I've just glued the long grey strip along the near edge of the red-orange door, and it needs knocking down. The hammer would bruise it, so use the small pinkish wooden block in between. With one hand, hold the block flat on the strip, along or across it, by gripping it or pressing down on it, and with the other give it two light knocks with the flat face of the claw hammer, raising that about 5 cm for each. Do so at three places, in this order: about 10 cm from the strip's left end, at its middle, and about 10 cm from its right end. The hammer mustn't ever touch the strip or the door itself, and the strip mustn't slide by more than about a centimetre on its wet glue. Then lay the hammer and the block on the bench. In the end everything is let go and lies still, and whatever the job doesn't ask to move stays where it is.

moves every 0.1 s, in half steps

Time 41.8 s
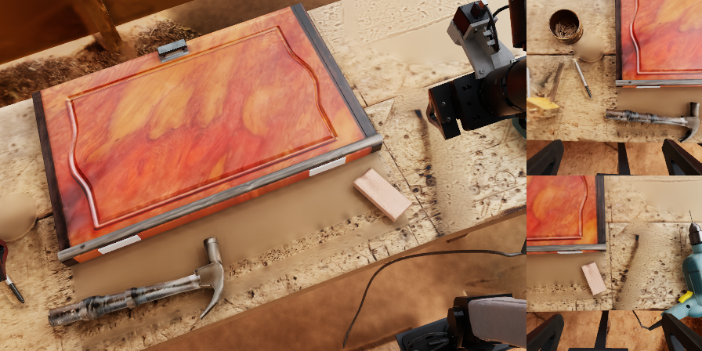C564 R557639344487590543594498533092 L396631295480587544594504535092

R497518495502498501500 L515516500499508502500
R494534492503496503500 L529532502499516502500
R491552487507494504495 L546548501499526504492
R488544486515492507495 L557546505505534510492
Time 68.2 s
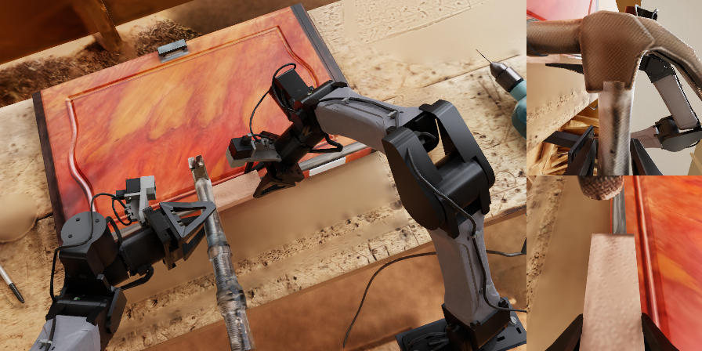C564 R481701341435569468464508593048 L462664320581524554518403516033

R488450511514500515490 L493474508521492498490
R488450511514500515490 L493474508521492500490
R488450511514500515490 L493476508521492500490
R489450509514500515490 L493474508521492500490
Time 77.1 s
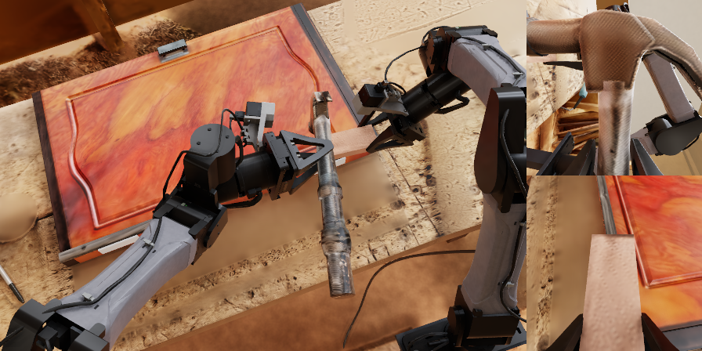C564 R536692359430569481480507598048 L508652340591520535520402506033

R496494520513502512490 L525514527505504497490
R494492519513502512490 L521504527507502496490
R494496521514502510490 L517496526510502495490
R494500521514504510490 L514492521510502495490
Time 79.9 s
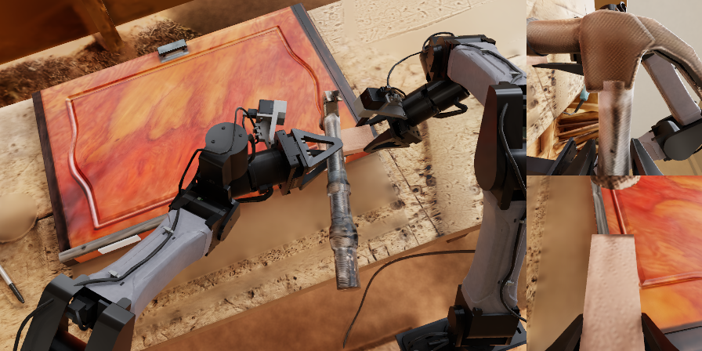C564 R535696362426566485481500598048 L512656344593518533518402503033

L498506499
L498506499
R500510500 L502522499
R500522500 L505538497
R500532500 L507552498
R500544500 L509564497
R501552498 L511558493
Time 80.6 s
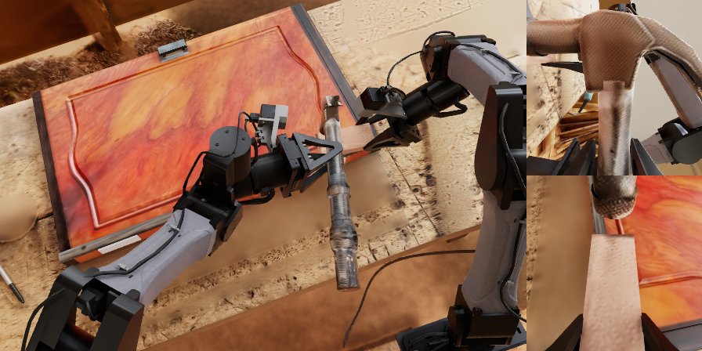C564 R535696363426566487481498598048 L513662344592519533519402504033

R500558494 L509548492
R500558492 L507528492
R501560490492500498490 L504512495505498497490
R501556490492500500490 L502536494505496497490
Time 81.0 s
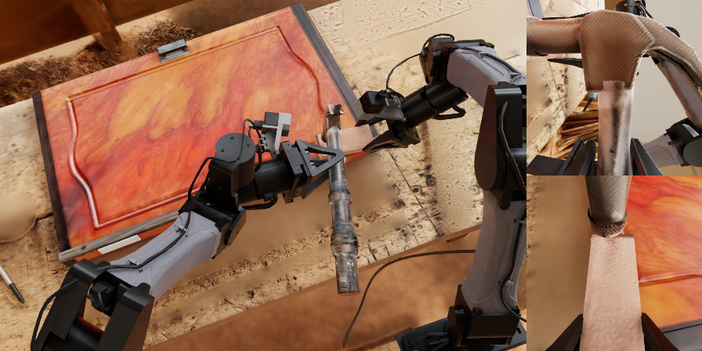C564 R535698363426566488481496598048 L514666344593520532519402505033

R502552488490500499490 L502566492505496497490
R502548488490500499490 L501596490
R502548486490498499490 L500614485
R502546486488498498490 L497612482
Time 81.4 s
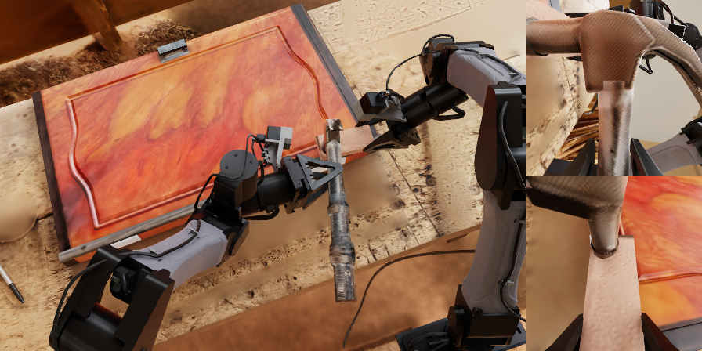C564 R536700363427567489481496598048 L514677343593518531518402502033

R500542485487500500490 L493600481
R496530486491500501490 L490590484498494501490
R496518486493498502490 L494544492493494504490
R497514489494498498490 L496510499485494508490
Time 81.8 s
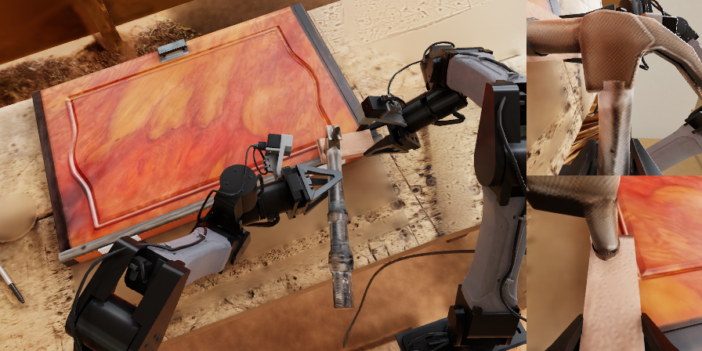C564 R536702363425565488482498598048 L514681342594513532515401495033

R499512489495498496490 L497480503483494507490
R499512489495498496490 L497476503483494507490
R499512491495498496490 L497448503485494508490
R500510492495498496490 L495420503488494505490
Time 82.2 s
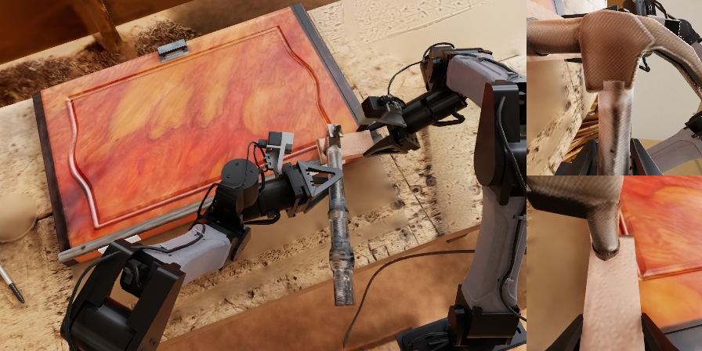C564 R536703362425565488482498598048 L515680342593517531518402501033

R500510492497498497490 L494394505491494503490
R500508492 L496394505498494499490
R500508492497498497490 L496388505503494497490
R500508492497498497490 L495392503505494497490
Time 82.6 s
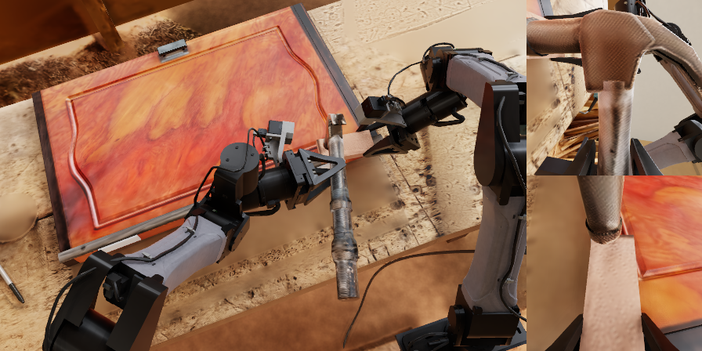C564 R536703362425565488482498598048 L515672343593520531520402504033

R500508492497498495490 L494432500502494499490
R500508492 L494468500502494499490
R502506492 L494508498503494497490
R502506492 L493538496503494497490
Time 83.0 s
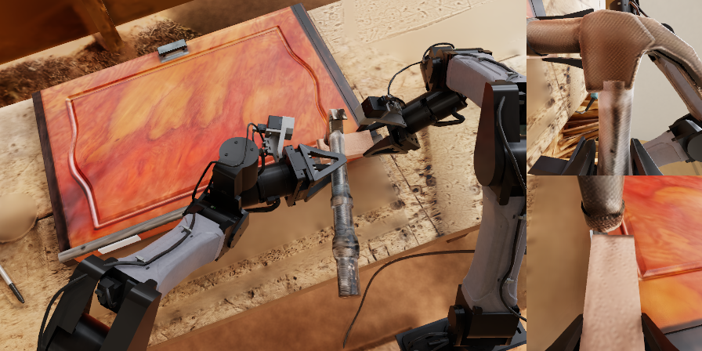C564 R536703362425565488482498598048 L515669343593520531519402504033

R502506492 L494568494503494497490
R502506492 L495572496
R502506492 L494590492498494501490
R502506492 L491590489498494499490
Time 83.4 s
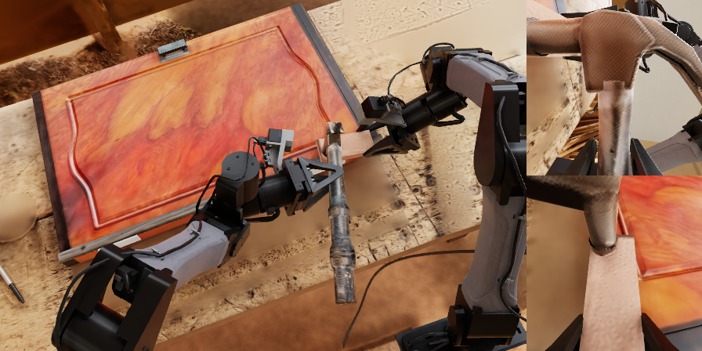C564 R536703362425565488482498598048 L514679342593519531519402503034

R502506492 L491588487502494499490
R502506494 L491580489498494499490
R502502494 L492542493493494502490
R502500494 L492510498486492506490
